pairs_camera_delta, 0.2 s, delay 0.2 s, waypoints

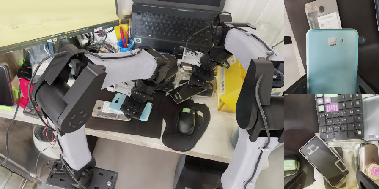R 178 -68 782, -33 36 87, 25 -86 45, 87. L -33 39 753, -29 45 85, 38 -75 53, 76. Camera 715, 0 -55 -83

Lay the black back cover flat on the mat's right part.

R: position x=+8 y=+24 z=+16 rotation rx=-7.1 ry=-7.0 rz=-34.7 | L: position x=-11 y=-7 z=+2 rotation rx=+4.3 ry=-3.0 rz=+2.3 grip=-11
